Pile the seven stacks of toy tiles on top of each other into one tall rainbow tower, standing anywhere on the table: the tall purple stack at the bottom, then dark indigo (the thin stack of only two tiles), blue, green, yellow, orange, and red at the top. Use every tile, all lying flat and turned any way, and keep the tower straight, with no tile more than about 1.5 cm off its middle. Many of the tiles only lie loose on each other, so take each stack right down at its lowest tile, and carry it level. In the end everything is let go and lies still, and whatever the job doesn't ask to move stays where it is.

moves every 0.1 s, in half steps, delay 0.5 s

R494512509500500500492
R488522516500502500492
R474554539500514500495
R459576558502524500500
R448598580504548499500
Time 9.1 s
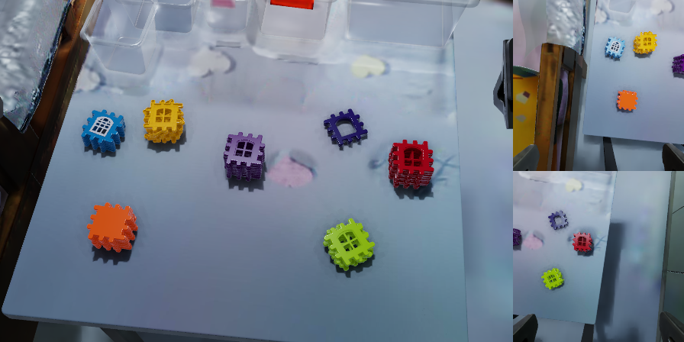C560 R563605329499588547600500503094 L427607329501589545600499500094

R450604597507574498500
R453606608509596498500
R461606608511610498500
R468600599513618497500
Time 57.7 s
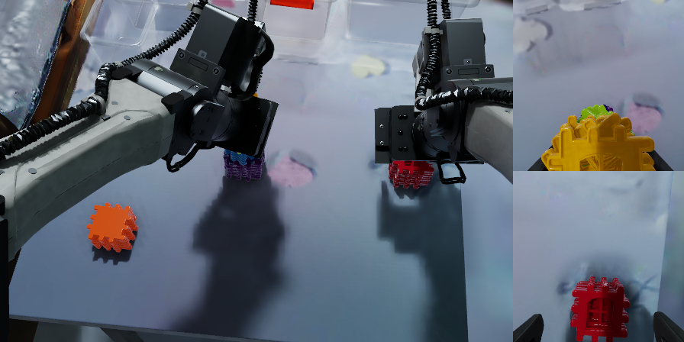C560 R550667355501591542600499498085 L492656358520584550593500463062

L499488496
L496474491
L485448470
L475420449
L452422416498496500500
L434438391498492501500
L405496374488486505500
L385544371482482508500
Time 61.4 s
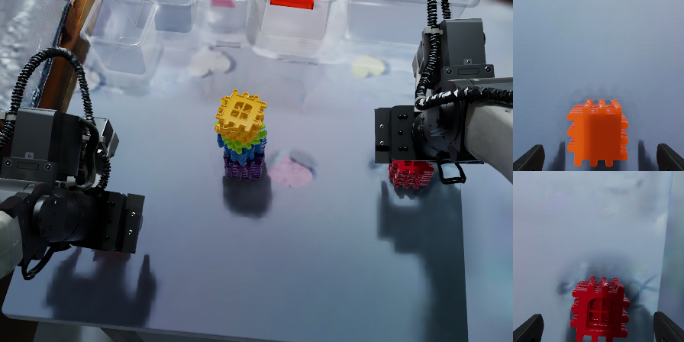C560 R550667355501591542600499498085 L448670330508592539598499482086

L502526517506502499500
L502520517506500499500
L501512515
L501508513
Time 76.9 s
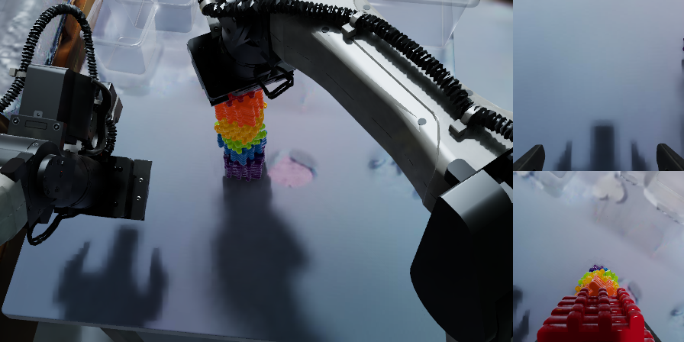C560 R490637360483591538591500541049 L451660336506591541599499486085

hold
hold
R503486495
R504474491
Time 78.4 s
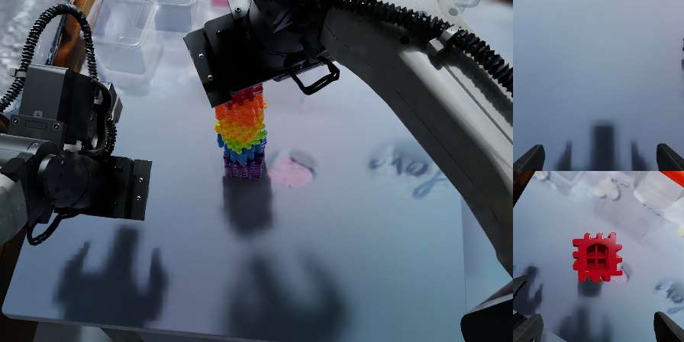C560 R497616347480589541591501542086 L451660336506591541599499486085

R501512494
R501510494
R501510494
R501510496
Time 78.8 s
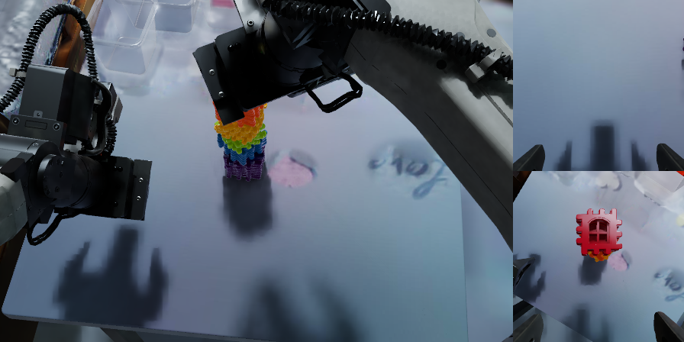C560 R499615342481590539590501543086 L451660336506591541599499486085

R502510499
R502510499
R502508499
R500506500
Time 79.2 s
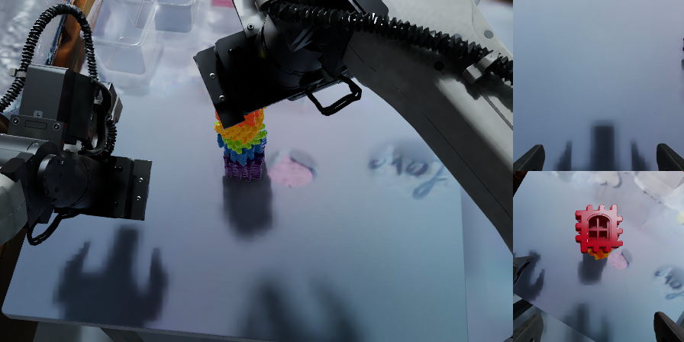C560 R499616341482590539591500542086 L451660336506591541599499486085

hold
hold
hold
hold
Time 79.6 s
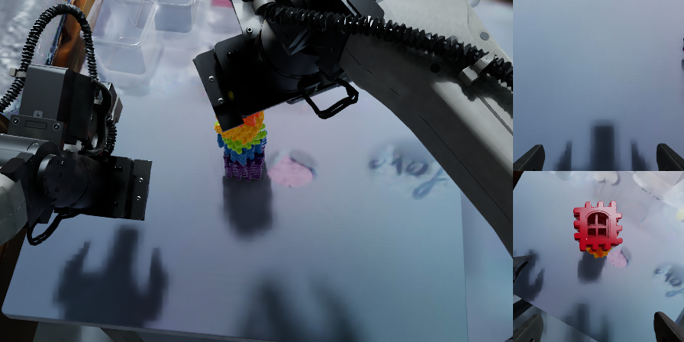C560 R499617341483591538591500541086 L451660336506591541599499486085

hold
hold
hold
hold
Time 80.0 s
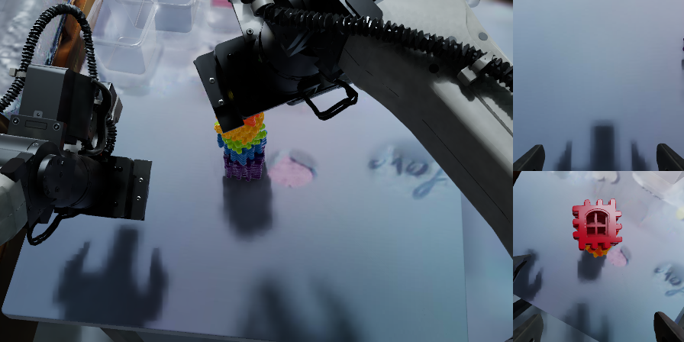C560 R499617340483591538591499541086 L451660336506591541599499486085

hold
hold
hold
hold
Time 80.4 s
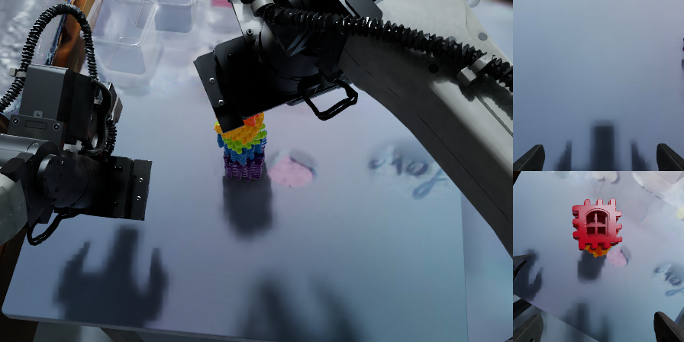C560 R500617340483591538591499541086 L451660336506591541599499486085

done
